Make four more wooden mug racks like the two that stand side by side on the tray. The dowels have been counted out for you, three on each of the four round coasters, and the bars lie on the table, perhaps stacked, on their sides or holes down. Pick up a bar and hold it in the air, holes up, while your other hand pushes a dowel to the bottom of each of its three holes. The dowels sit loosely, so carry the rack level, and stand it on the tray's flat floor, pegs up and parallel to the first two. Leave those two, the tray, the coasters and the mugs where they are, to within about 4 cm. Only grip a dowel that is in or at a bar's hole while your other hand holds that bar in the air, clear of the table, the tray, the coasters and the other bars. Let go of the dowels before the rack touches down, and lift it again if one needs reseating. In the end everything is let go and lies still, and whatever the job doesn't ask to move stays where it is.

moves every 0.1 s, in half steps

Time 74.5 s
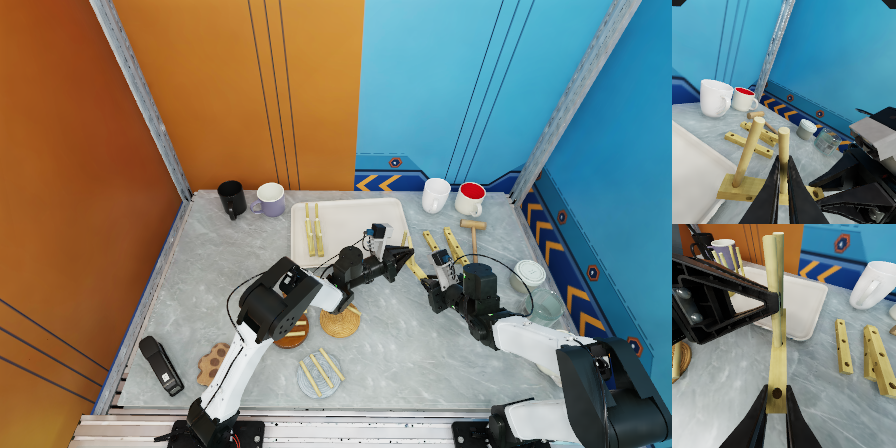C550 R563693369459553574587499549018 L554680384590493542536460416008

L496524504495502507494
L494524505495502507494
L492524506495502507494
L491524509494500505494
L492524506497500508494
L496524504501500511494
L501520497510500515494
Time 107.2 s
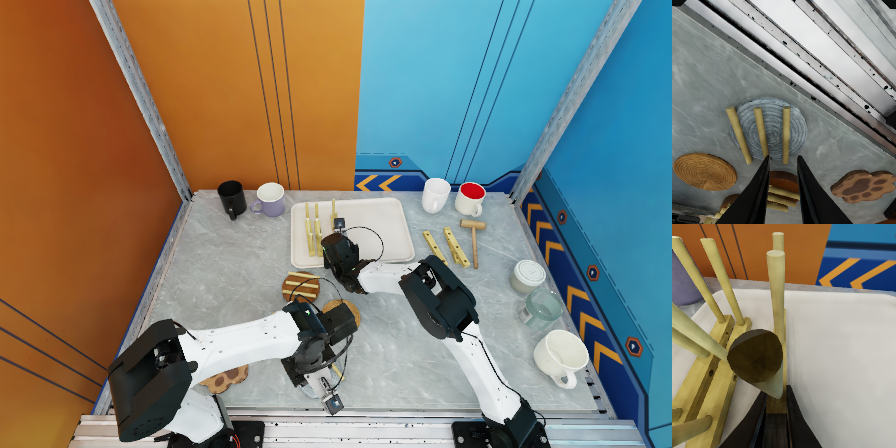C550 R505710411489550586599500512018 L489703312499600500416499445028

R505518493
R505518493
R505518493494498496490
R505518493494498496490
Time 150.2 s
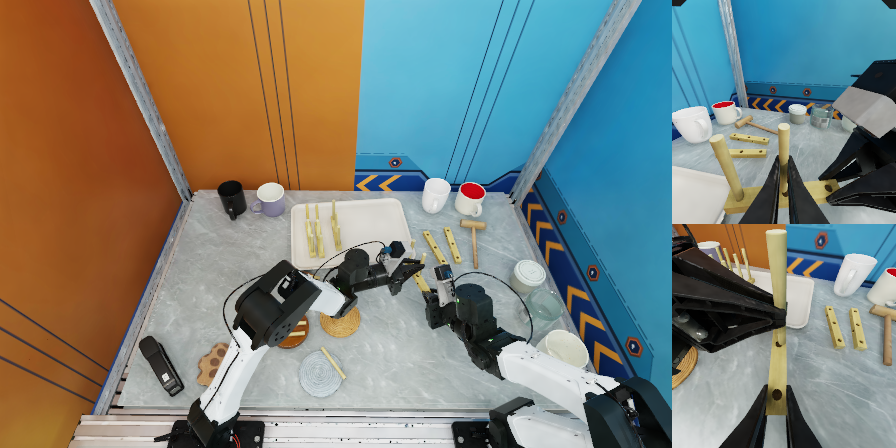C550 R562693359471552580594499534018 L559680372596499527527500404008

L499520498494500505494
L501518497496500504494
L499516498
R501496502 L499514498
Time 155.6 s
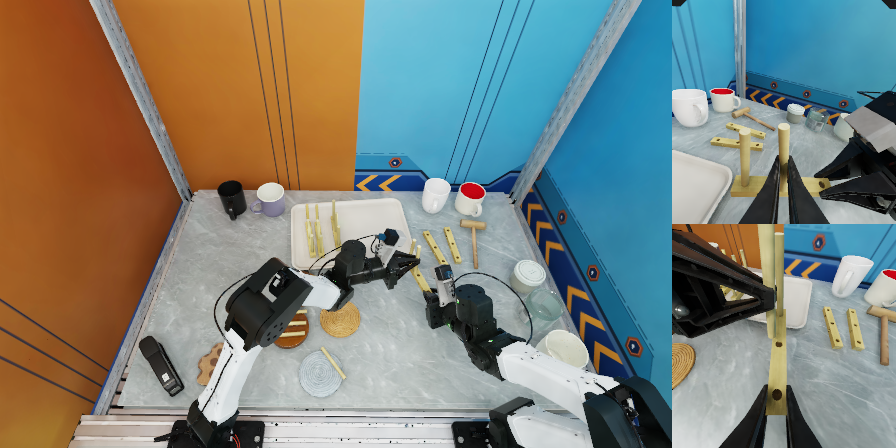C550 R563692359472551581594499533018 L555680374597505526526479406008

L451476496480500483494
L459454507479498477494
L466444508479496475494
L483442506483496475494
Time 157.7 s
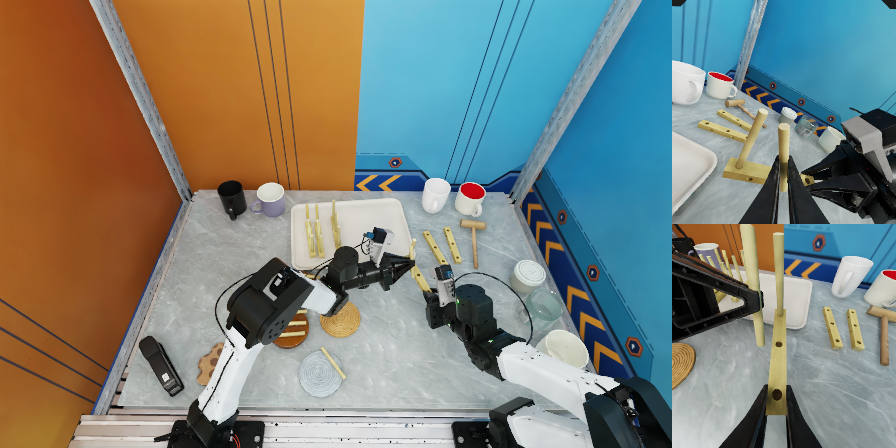C550 R563692359472551581594499533018 L553679374596498527523455414008

hold
hold
hold
L511496499505502502494
L524494499508502503494
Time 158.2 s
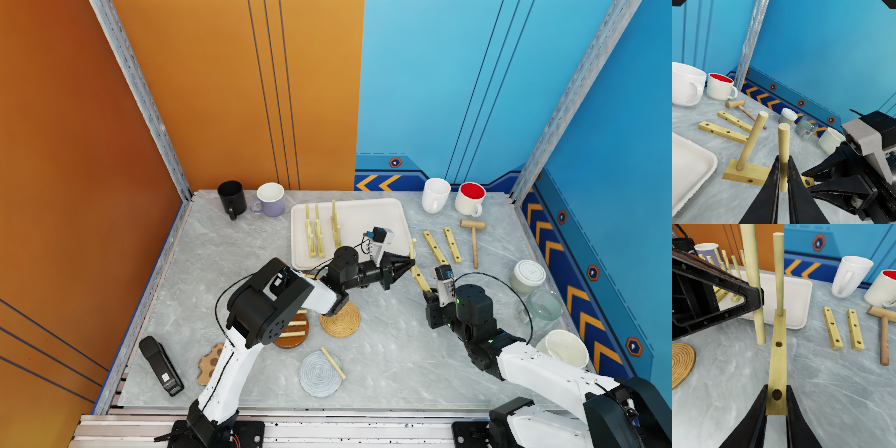C550 R563692359472551581594499533018 L553678374596497527523456413008

L529498499506502504493
L528514497503502505493
L516532496499502507494
L508544498497500508494
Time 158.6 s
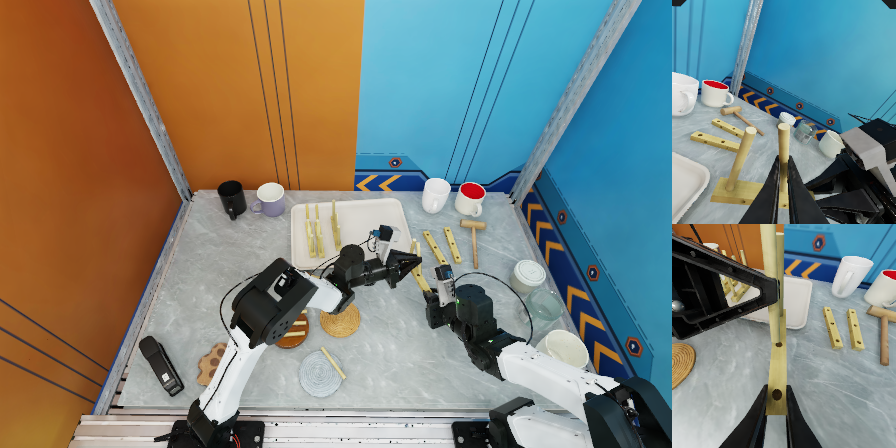C550 R563692359472551581594499533018 L557676374596495526522459412008

L504546498497500508494
L502540499
L501532497
L500528496
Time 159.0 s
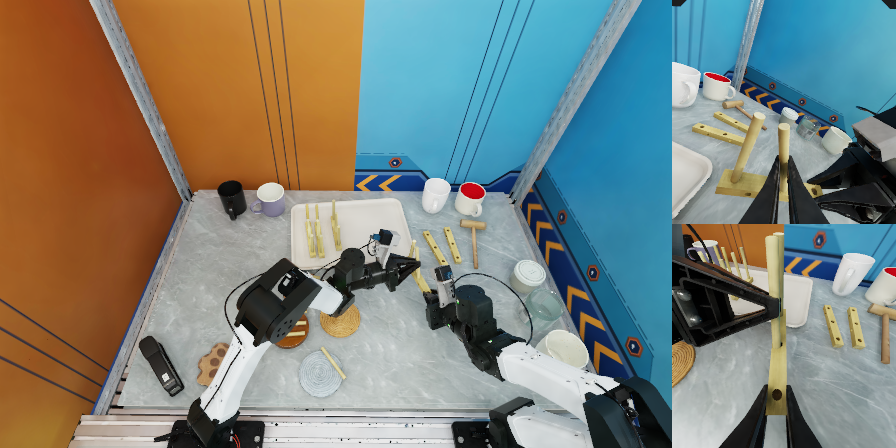C550 R563693359472552581594499534018 L557681375596497527523458412008

R499494503 L501524497
R497494504 L501522497
R497494504 L502522499
R498494505 L502522499
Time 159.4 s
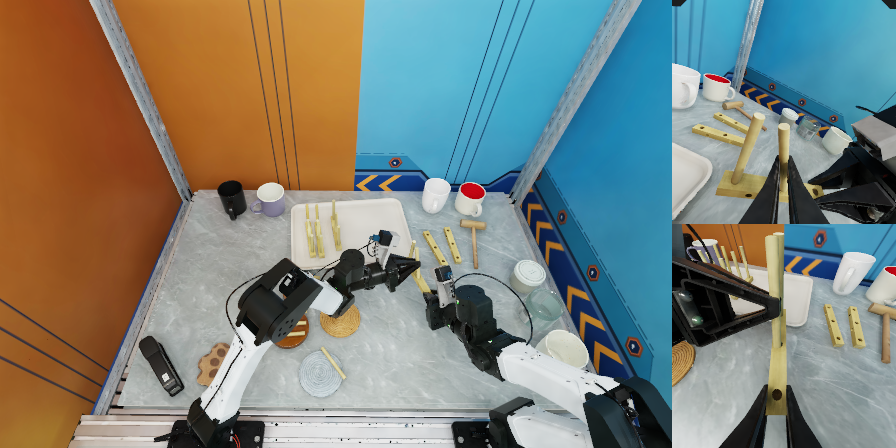C550 R563693359472552580594499534018 L557681375596496527522458412008

R497494504 L501522502
R497494504 L499520503498500505494
R497494504 L497520504498502505494
R499494503 L497518504498502505494
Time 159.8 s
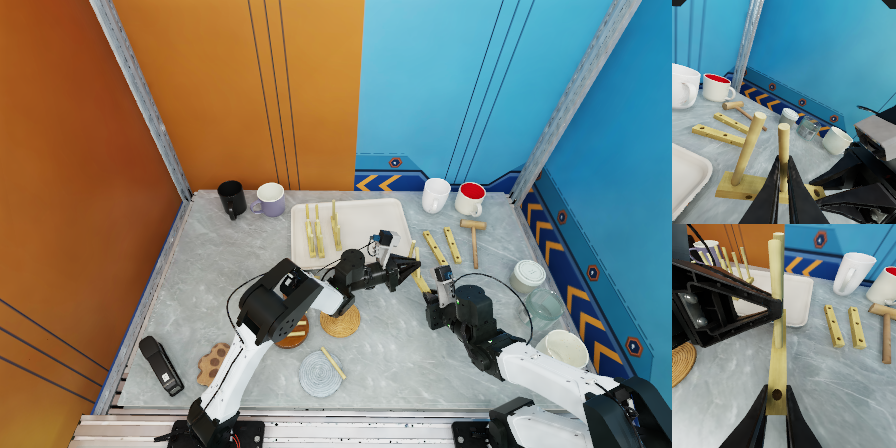C550 R563693359472552581594499534018 L557682375596496527522458412008

R499496503 L496518502498502505494
R499496503 L496518504498502505494
R499496503 L492518506498502505493
R499496503 L492518506498502505494
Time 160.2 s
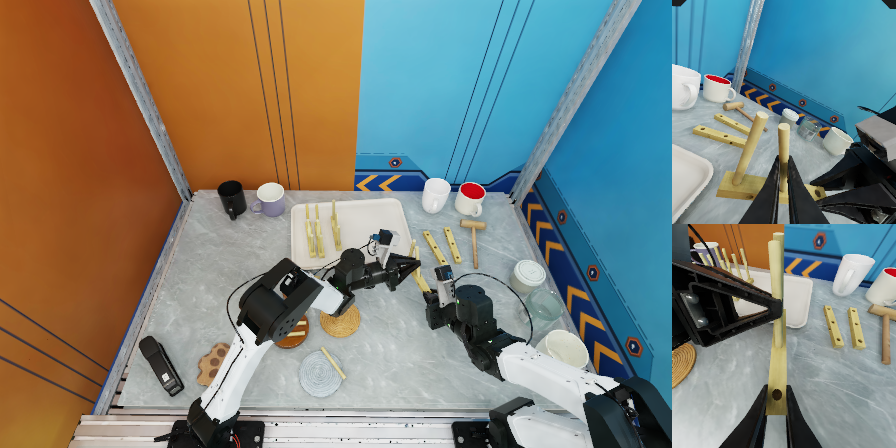C550 R563693359472551581594499534018 L557681376596495527522459412008

L493520504502502508494
L497520499504502509494
L501518493515502513494
L504516491524500517494
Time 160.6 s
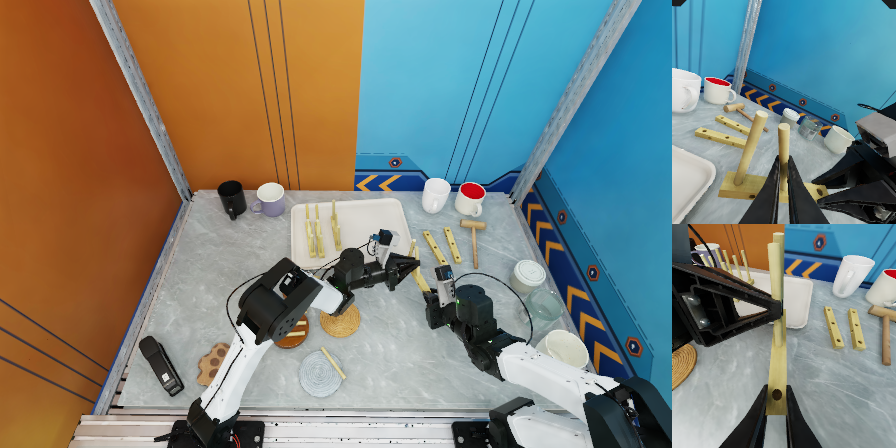C550 R563692359471551581594499534018 L557681375596495526522463410008

L506516486532500520494
L506514486535498521494
L504514487534498523493
L505512488533496521494
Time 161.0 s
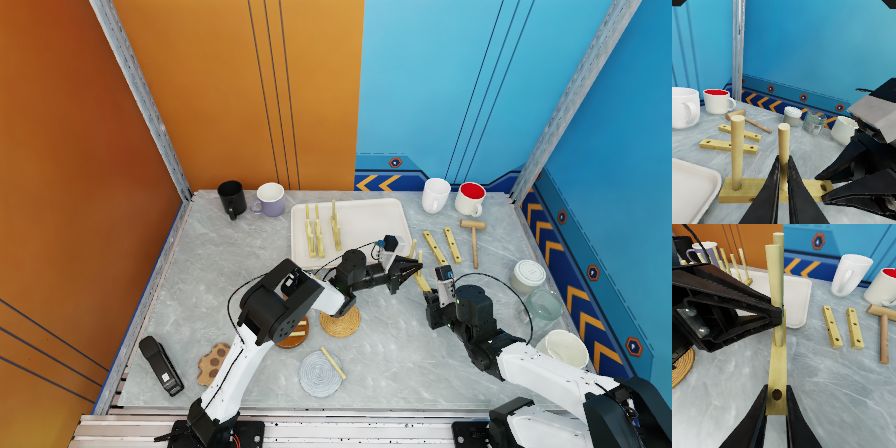C550 R563693359472552581594499533018 L558682373597496524523481405008

L503508487531496522494
L501504488529496521494
R496498500 L498504492520496517494
R496498500 L495504494511496513494
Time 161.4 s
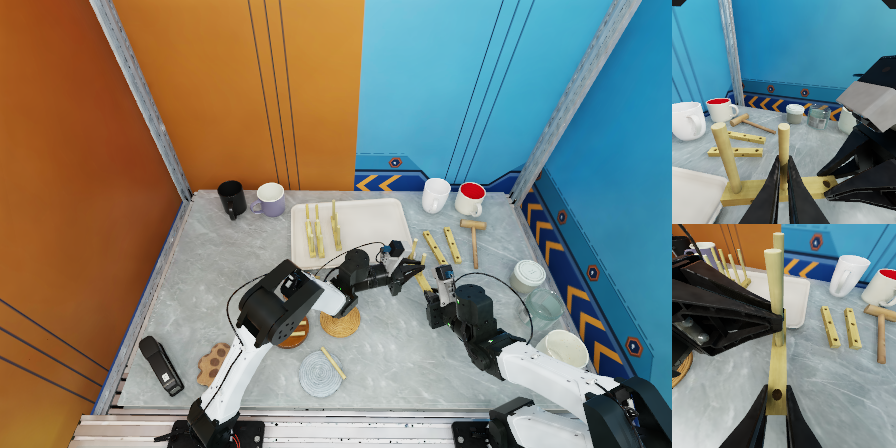C550 R564692359473551582595498532018 L559682372597498524524495403008

R495500498 L493506495505496511494
R495500498 L494506496500496509494
R495500498 L494506496498496510494
R495500498 L494506496497496508494
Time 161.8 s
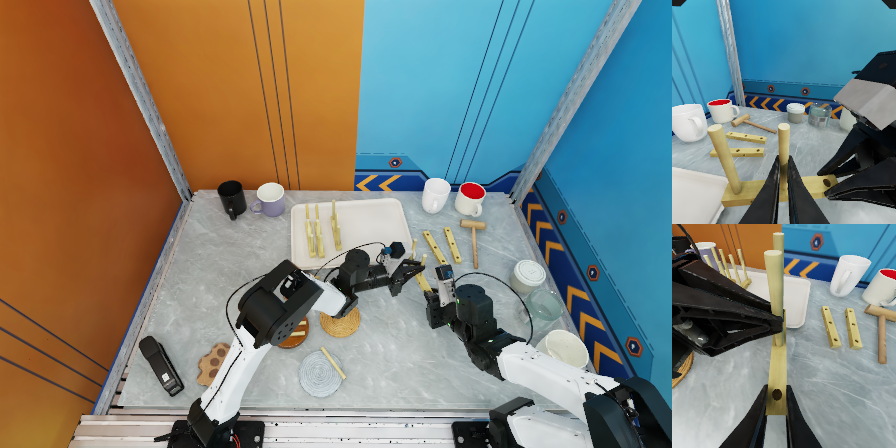C550 R563692359473551581595499533018 L559682372597499525525498403008

L495506498497498508494
L497506499
L497506499
L497506499
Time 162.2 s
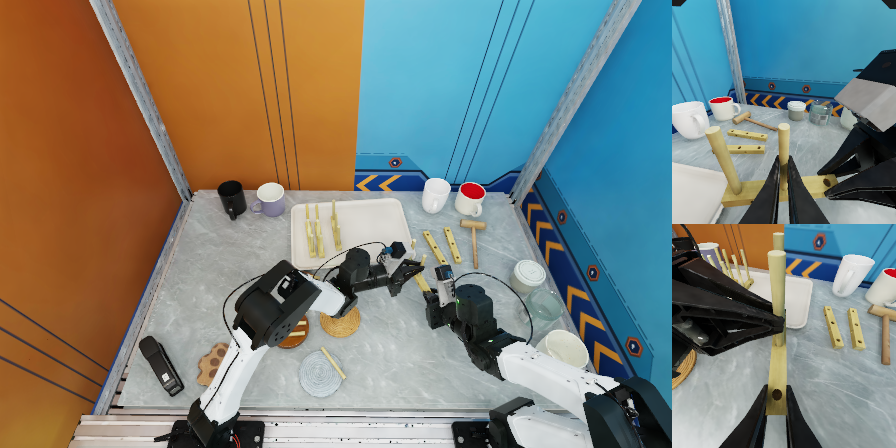C550 R563692359472551581594499534018 L559682372597502526526498403008

L499504498
L499504498
L499504498
L500504500
L501504497
L501504497
L499504498
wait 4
L502502499500500500522
L502502499500500500522
L502500499499500498516
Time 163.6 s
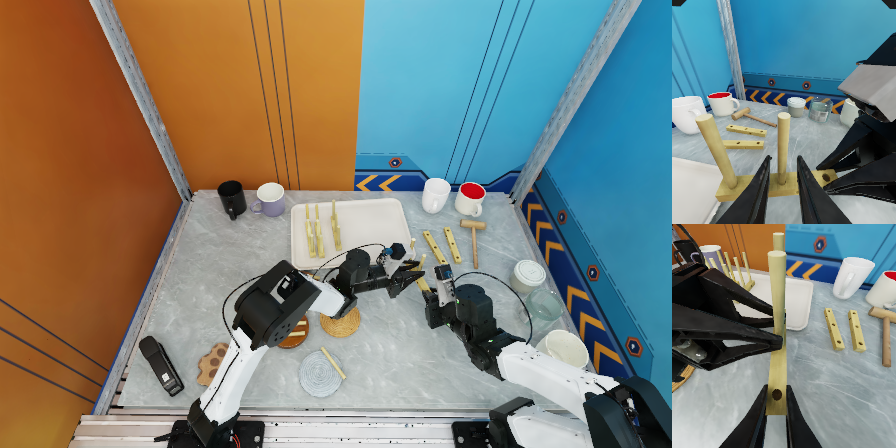C550 R562692359471550581594499534018 L558684371597504526526496403028

R504504498 L501490502
R505508497 L502486504504500496500
R505508497 L502486504504500496500
R505508497 L487486496506502499500
R503508496 L472486489508504503500
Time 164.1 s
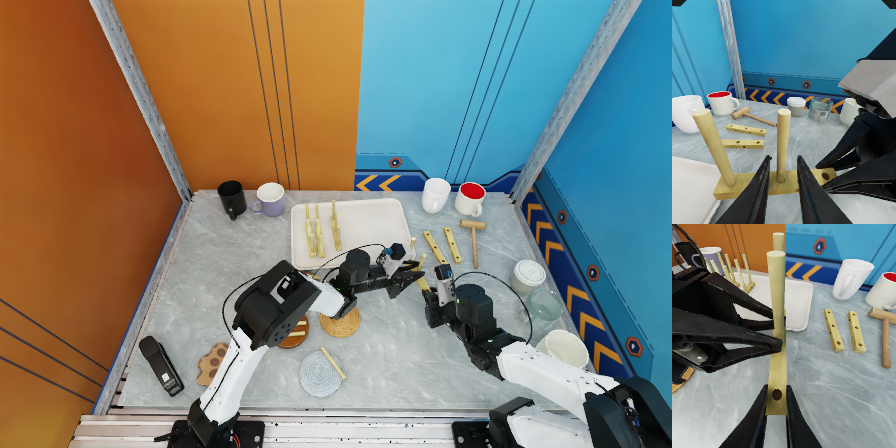C550 R562691360471550582594499534018 L558684371597505526526496403028

R503508496 L449486479509510513500
R503508496 L435474477514516520500
R503508496 L426468472519522529500
R503508496 L425478462521528537500
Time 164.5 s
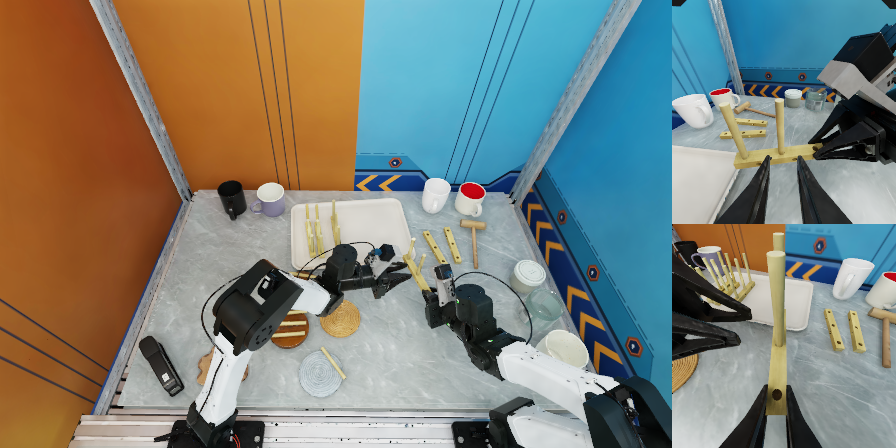C550 R562692360471550581594499534018 L548681369597513521521504402028

R503506496 L432504445518532545500
R504504498 L436526434513534549500
R502504499 L440544425511534553500
L439552419510534555500
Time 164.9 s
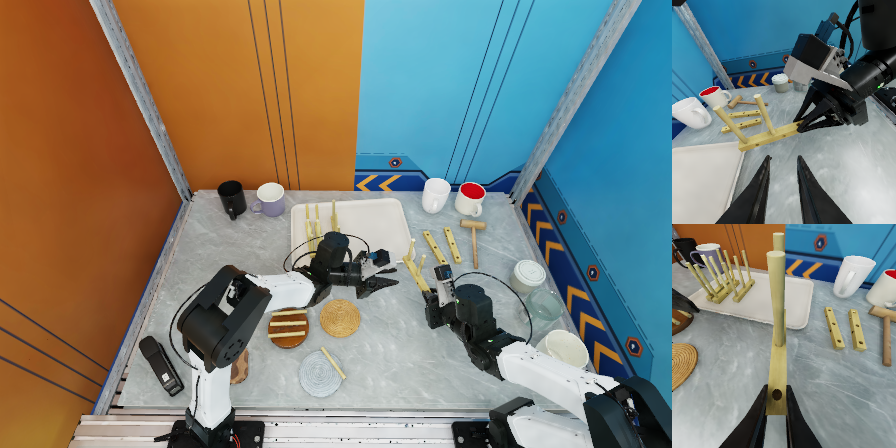C550 R562692359471551581594499534018 L540680361594532511506517402028

L440552416508534556500
L438546417509534554500
L441538418511534553500
L441530422513532552500
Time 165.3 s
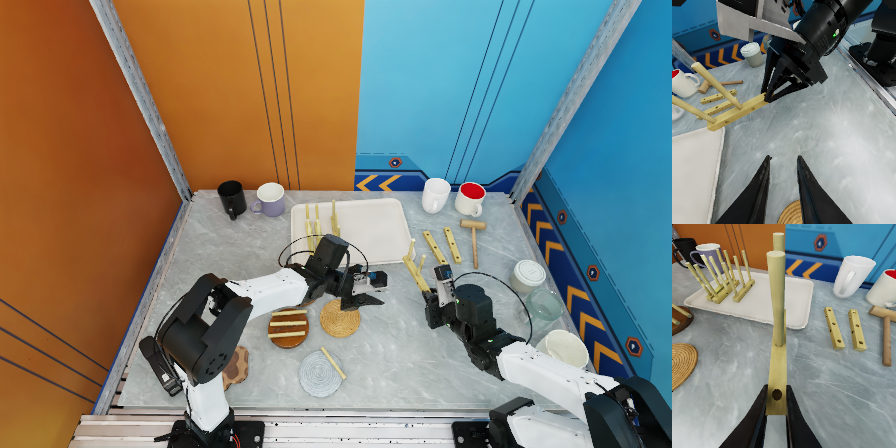C550 R562692359471551581594499534018 L531687351584554500487521403028

L444524423514532551500
L443522421514532551500
L439522423515532553500
L437520424515532553500
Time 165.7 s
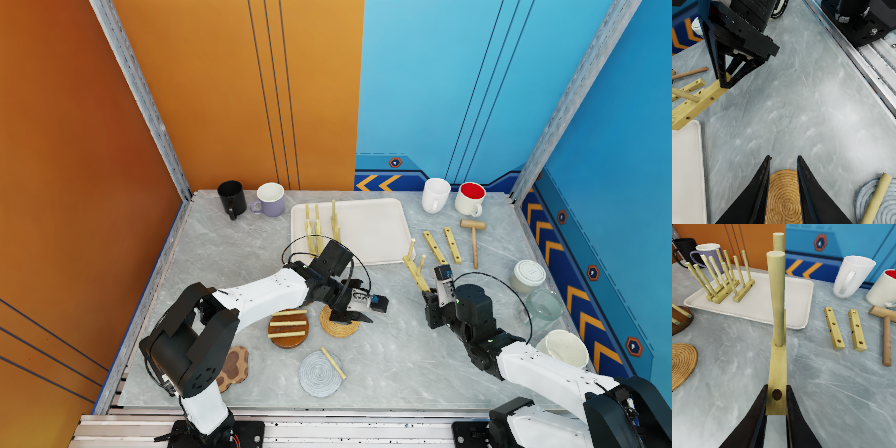C550 R562692359471551581594499534018 L525691340568573494468523408028

L436518425515532553500
L434518426514530551500
L434516430513530552500
L433516433513530552500
